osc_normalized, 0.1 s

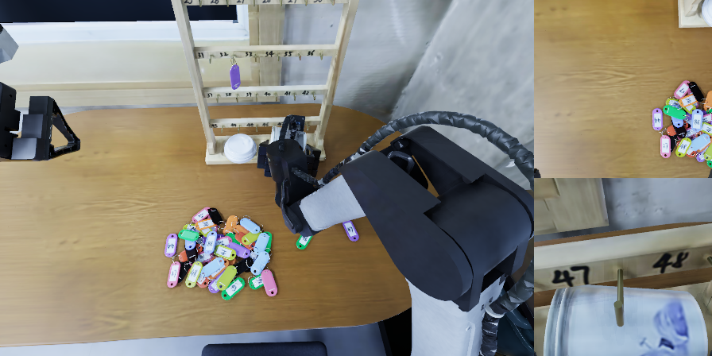R 479 -60 59, 95 -5 -32, -8 -99 -8, 93. L 269 273 310, 46 0 -89, 0 -100 0, 93. Camera 55 3 548, 56 -2 -83, -2 -100 1

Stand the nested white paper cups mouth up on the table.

[0.000, 0.000, 0.000, 0.000, 0.000, 0.000, -1.00, 0.000, 0.000, 0.000, 0.000, 0.000, 0.000, -1.00]
